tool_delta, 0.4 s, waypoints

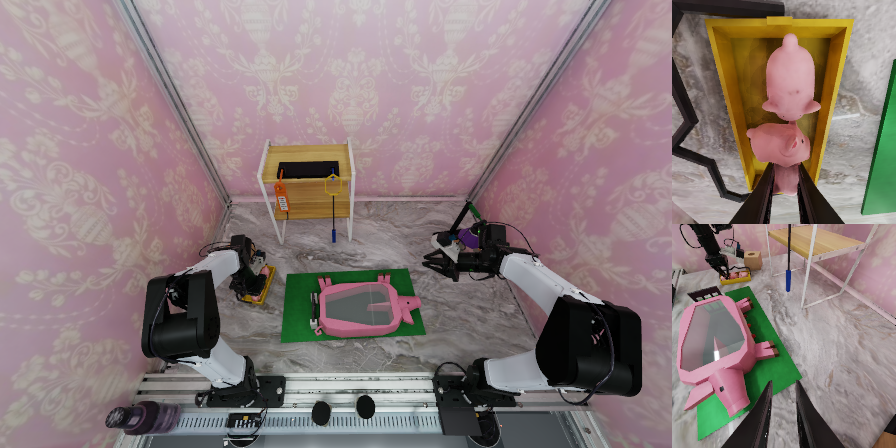R 290 643 376, -77 54 35, 43 2 90, 25. L -279 771 329, 1 100 3, 99 0 -17, 23. Camera 797, 0 77 63, 100 0 0

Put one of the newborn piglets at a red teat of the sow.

R500500500500500500500 L499504463500500500499
